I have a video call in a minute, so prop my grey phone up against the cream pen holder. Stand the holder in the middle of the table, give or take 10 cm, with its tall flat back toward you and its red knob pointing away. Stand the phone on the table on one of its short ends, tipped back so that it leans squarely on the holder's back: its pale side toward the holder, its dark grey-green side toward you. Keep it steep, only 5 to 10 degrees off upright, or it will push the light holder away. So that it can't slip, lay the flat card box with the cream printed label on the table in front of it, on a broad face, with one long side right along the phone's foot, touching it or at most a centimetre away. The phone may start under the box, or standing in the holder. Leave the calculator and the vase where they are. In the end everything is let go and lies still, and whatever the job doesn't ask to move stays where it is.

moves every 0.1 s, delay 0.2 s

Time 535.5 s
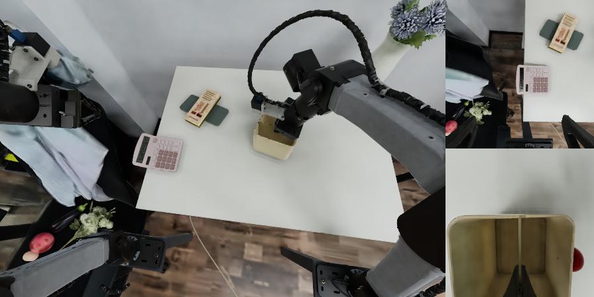C567 R531630315475596511540500592002 L419579303506590544599499490093

R473494499501483506498
R473495501501484506498
R475494501501488507498
R478494500501492507498
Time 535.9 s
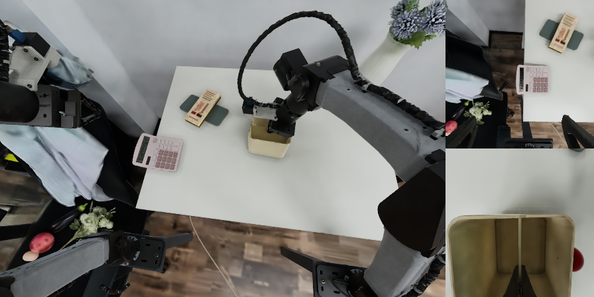C567 R526632316473596505523501597002 L419579303506590544599499490093

R482495499501494506498
R482498500501496506498
R482500500501496506498
R482503500501497506498
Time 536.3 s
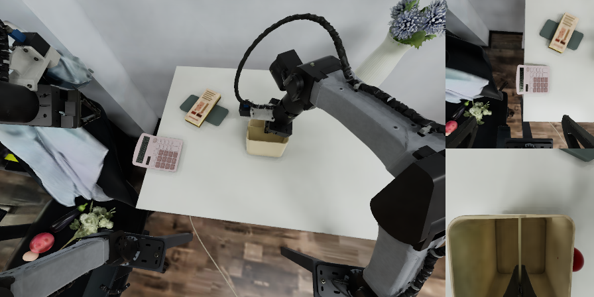C567 R525633316473596504517501599002 L419579303506590544599499490093

R483503499500497506498
R484502499500497505498
R486502498500497504498
R486502498500497504498
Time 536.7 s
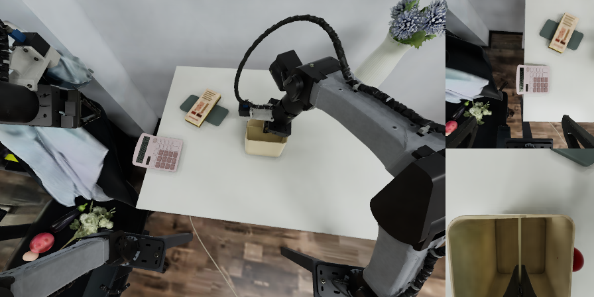C567 R524633316471596504516501599002 L419579303506590544599499490093

R486502498500498504498
R487502498500498503498
R487502498500498503498
R488502498500498503498
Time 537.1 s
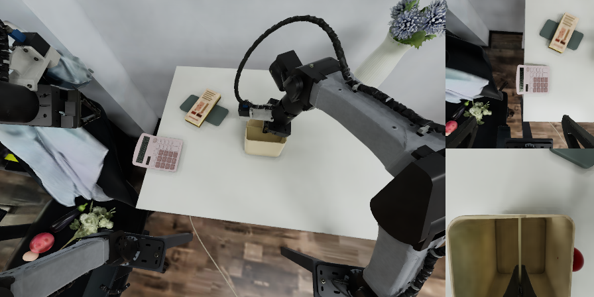C567 R524633316470595504515501599002 L419579303506590544599499490093

R487502498500498503498
R488502498500498503498
R488501498500498503498
R488501498500498503498
R488501498500498502498
R488502498500498502498
R488501498500498503498
R488501498500498503498
R488501498500498502528 L503506510501502500500
R488502498500498502528 L507513519502503500500
R493488498500498503520 L510521529504505499500
R498474498500498503500 L514525537505506499500
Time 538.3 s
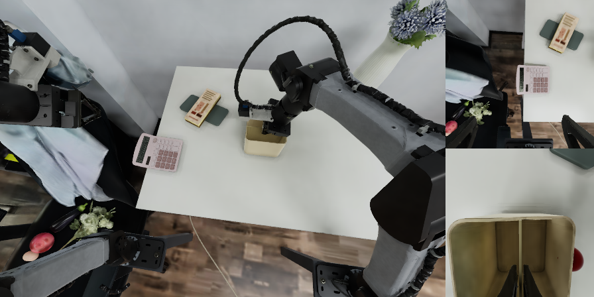C567 R523634316470595504515501599018 L419580303506590544599499490093

R504462498500500503500 L516526541507507499500
R509451500501502503500 L519524543509508498500
R508458499501502503500 L515517534509506498500
R515459496501506503500 L515515532509506498500
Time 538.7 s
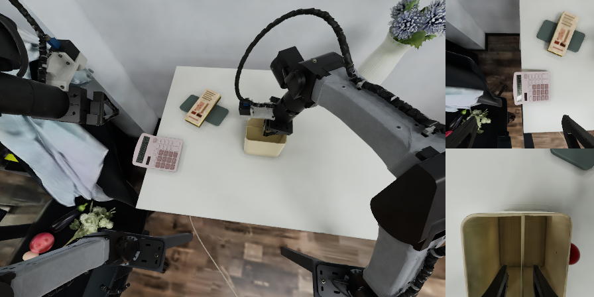C567 R525630316470595503515501599029 L423589311508590544599499484093

R521459495502510503500 L517515530509506498500
R523457496504512504500 L518517528508507498500
R527454497505516504500 L520521528508507497500
R528457495505518503500 L521522528508507497500
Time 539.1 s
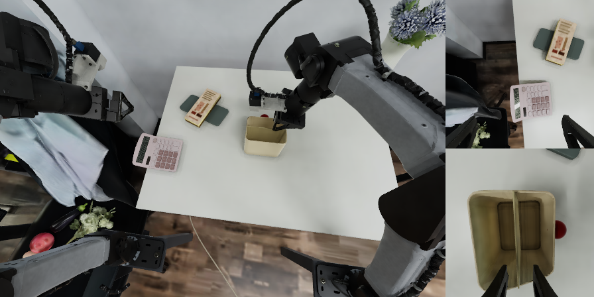C567 R532623317471596504521502598029 L427596318511587548598499479093

R524464495503517503500 L521520525508507497500
R525465493503518503500 L523521525508508497500
R527465492503519503500 L524522524509508497500
R524467492503517503500 L522520521508508497500
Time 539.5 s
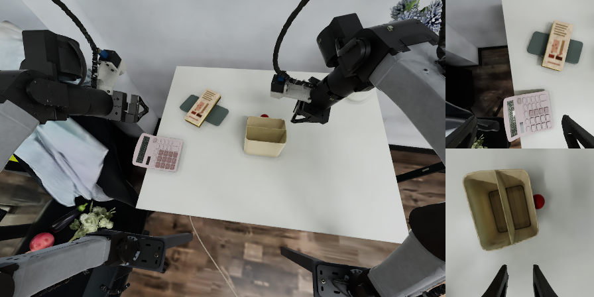C567 R542613317472595513537498593029 L432605324515585550596499473093

R525465491504518503500 L524522520509508497500
R526465489505519504500 L526522519509508497500
R522469489504517504500 L524519517509508497500
R524467487505518504500 L526521515509508496500
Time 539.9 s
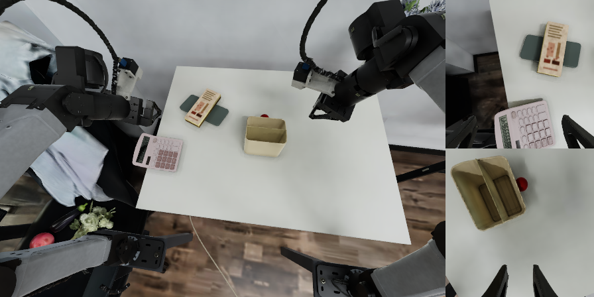C567 R554606315475595520555497583029 L438614328520583553594499467093

R525466487505519503500 L527523514510509496500
R520471487504516503500 L525520511509508496500
R522469485505518503500 L527522511509509496500
R523470483505519504500 L527521511510509496500
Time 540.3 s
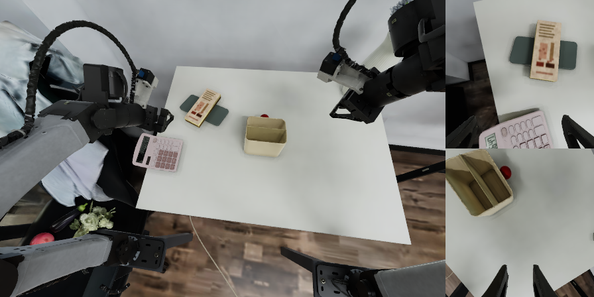C567 R563600311478594526568495574029 L444622329524580554592499461093

R519473485505517504500 L525517510509508496500
R518473486506516503500 L522516509508507497500
R513476487506514503500 L519510510508506497500
R512479487505513503500 L518509509507505497500
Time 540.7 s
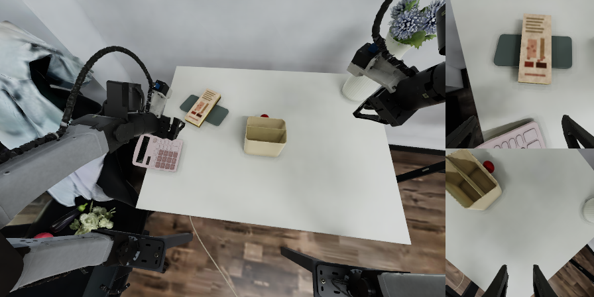C567 R572594307483593531579494560029 L450631329529578556589499455093

R510479489505512503500 L516509507506505497500
R506481492505509503500 L513506506505504497500
R503483493505507503500 L511506507504503497500
R502485494505506503500 L511506507503503498500
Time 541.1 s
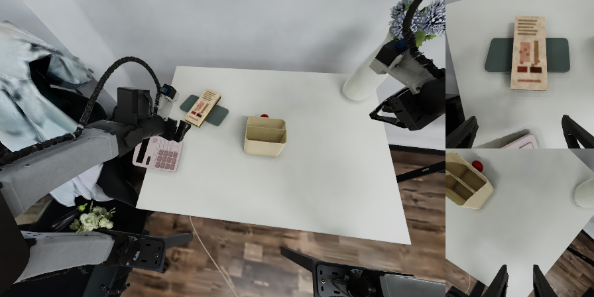C567 R577591303487593535586494550029 L454635330532575558588500452093

R502484494505506503500 L511507507503503498500
R502483494505506503500 L511507506502503498500
R501483494505506502500 L510507506502502498500
R501483494505506502500 L510507506502502498500
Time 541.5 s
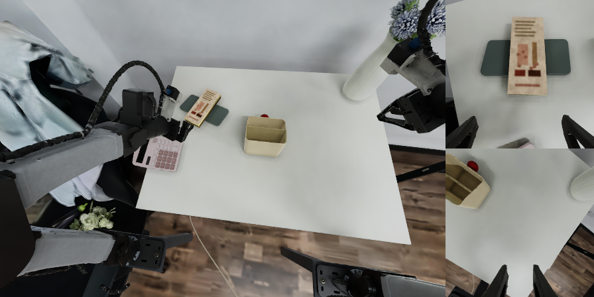C567 R579590301488592536589494545029 L455637332533574559587500451093

R499485496505504502500 L508505505502502498500
R498486497505503502500 L507502504502502498500
R497488499505502502500 L505500503502502498500
R496488499505502502500 L505500502
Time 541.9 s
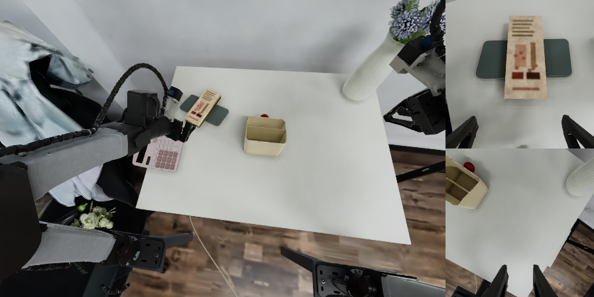C567 R581588300490592537591494541029 L457639333534574559586500450093

R496488500505501502500 L505501501
R495487500505501502500 L505501501
R495487500505501502500 L505501501
R495487501505501502500 L505501501
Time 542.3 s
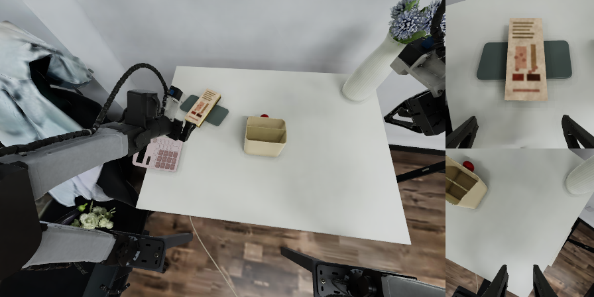C567 R581589299490592537591494540029 L457639333534573559586500450093

R495487501505501502500 L505501501
R495487501505501502500 L505501501
R495487501505501502500 L505502501
R495487501506501502500 L505501501
R495487501505500502500 L504501500
R495489501505500501500 L504501500
R496492502503499502500 L503501500
R496493502503499502500 L503501500
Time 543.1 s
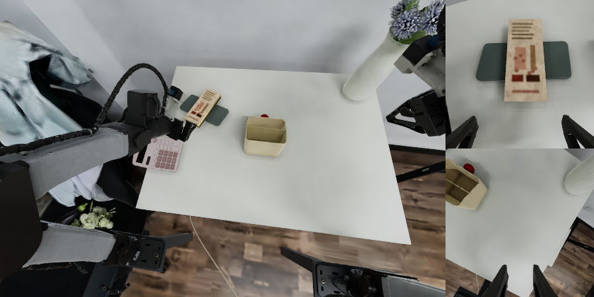C567 R581587299490592538592494539029 L457639333535573559586500449093

R496493502503499501500 L503501500
R496493502503499501500 L503501500
R496493502503499501500 L503501500
R496493502503499501500 L503502500
R496493502503499501500 L502502499
R496493502503499501500 L501501499
R497494502503500501500
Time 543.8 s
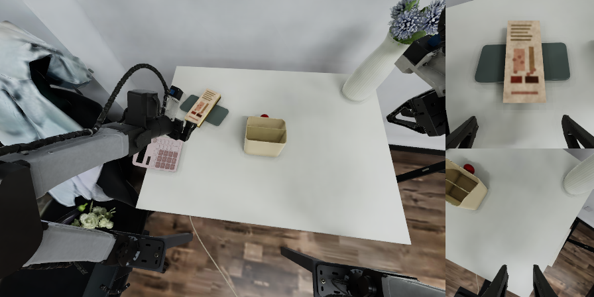C567 R581587299490592538592494539029 L458639333536572559586499449093

R497494503
R497495503
R498496503
R498496503
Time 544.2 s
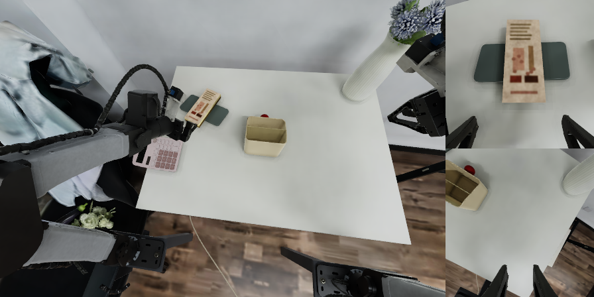C567 R581586298490591539592494538029 L458639333536572559586499449093

R498496503
R498496503
R498496503
R498496503
R498497503
R498498502
R499499501
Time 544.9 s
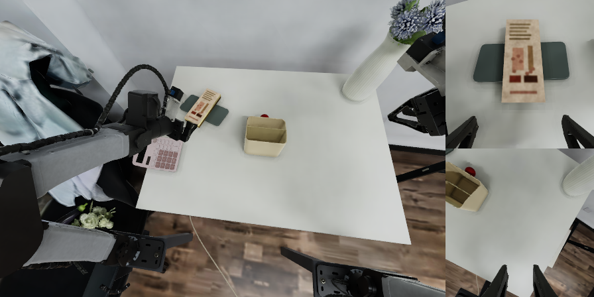C567 R581586299490591540592494538029 L458640333536572559586499449093

hold
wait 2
L507507506
L512513511
L512515512500501500500
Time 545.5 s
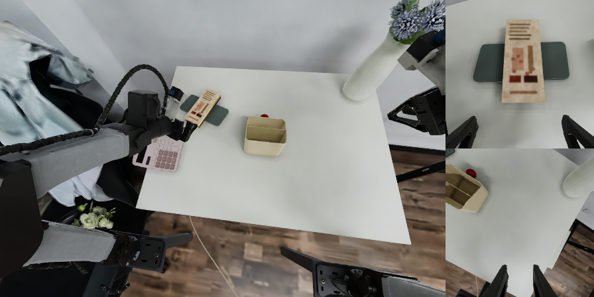C567 R581585299489591541592494538029 L458640333536572559586499448093

L509512516
L507503521503498500500
L507499523504498499500
L506500520504498500500
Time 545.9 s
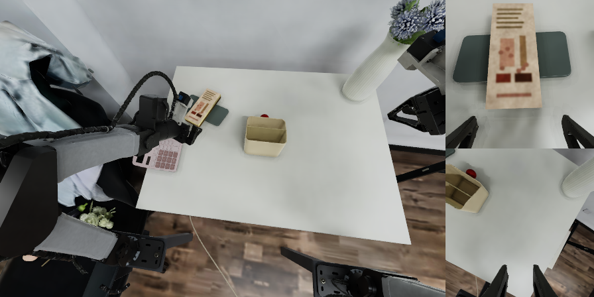C567 R581585299489591541592494538029 L462647334537574556584498446093

L503500516503498500500
L502500515503498500500
L503500515503498500500
L503501515502498500500
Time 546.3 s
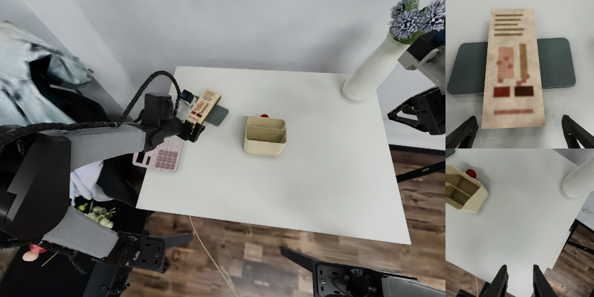C567 R581585299489591541592494538029 L464648337538573556584498446093

L503501515502498500500
L502499514502497500500
L501498512502497500500
L500496510502497500500
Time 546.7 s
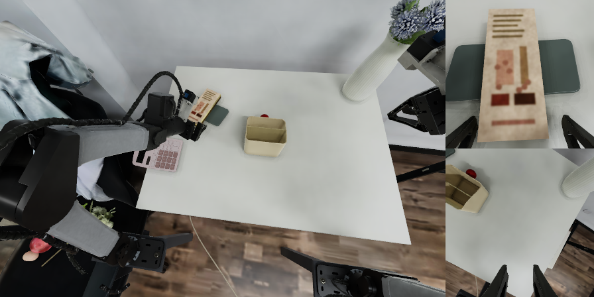C567 R581585299489591541592494538029 L465650338538573557584498446093

L499496510502498501500
L499496509502498501500
L499496509
L498497509
L499497509
L499497509
L499497509
L499497509
L499497509
L499498507
